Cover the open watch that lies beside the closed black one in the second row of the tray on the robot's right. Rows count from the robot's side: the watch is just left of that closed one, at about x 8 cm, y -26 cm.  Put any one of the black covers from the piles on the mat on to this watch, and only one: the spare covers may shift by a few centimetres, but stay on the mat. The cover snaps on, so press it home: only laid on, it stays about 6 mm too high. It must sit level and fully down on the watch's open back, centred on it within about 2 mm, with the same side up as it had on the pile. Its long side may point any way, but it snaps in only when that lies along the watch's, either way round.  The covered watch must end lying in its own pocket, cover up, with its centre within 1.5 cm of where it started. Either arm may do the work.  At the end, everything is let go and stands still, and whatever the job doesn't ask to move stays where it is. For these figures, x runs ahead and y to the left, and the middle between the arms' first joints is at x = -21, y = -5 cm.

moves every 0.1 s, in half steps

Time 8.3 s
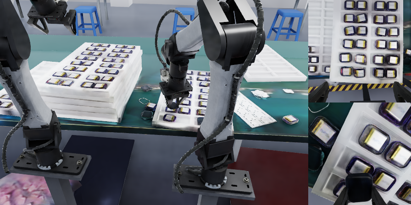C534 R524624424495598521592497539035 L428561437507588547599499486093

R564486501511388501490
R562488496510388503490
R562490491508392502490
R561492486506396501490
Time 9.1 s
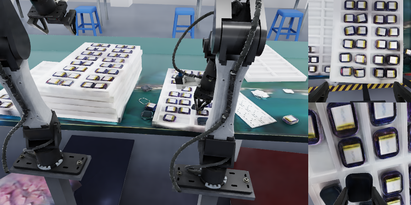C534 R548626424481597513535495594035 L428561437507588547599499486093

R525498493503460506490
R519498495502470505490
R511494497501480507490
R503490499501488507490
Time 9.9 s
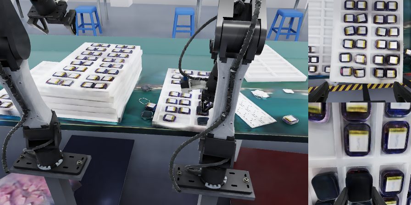C534 R551627424478597510519494598035 L428561437507588547599499486093

R498490499
R498492499
R497498496
R499500497
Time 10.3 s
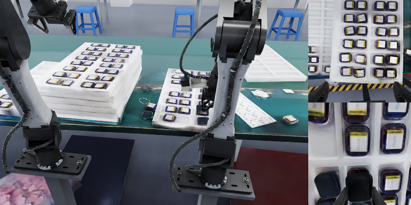C534 R551626423476597510519495598035 L428561437507588547599499486093

hold
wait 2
R505504503
R510508503497502501490
R510514503
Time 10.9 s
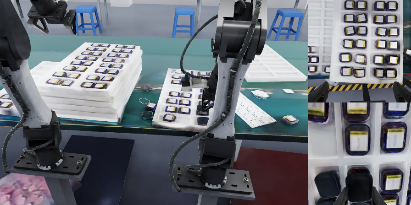C534 R552627423476597509520496598035 L428561437507588547599499486093

R505518503495500502490
R501518503495500502490
R498518503495500502490
R498518503495500502490
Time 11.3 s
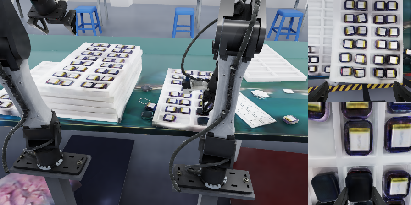C534 R552629423474596506520499598035 L428561437507588547599499486093

R498516503
R499514502
R499510502
R501506503
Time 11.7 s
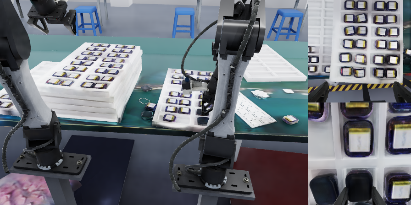C534 R552630423474596505520501598035 L428561437507588547599499486093

R501506503
R501506503
R501506503
R501506503
R501506503
R502506501
R503506502
R503506502
R503504502
R502504501
R503502502498500499514
R503500502498500499510
R502496501498500499506
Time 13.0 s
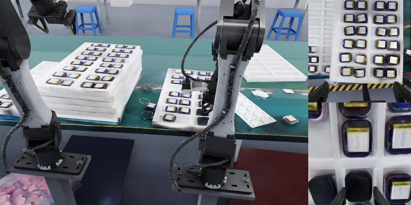C534 R552631423474596504521501598041 L428561437507588547599499486093

R501492498
R501482498
R503470499
R503452499
R501434498
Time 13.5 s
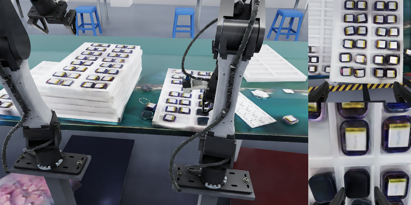C534 R552629425474597505521501598043 L428561437507588547599499486093

R498422495
R495414484
R494416478
R493422475
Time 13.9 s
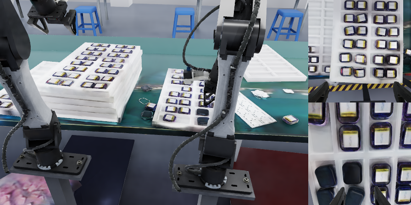C534 R553621427475597506521500598043 L428561437507588547599499486093

R491438475
R493450475
R492458477
R494462478
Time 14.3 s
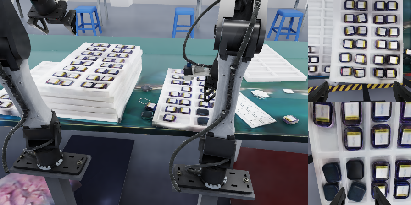C534 R553618426474597504521502598043 L428561437507588547599499486093

R495464481
R495466484
R494466485
R496466486
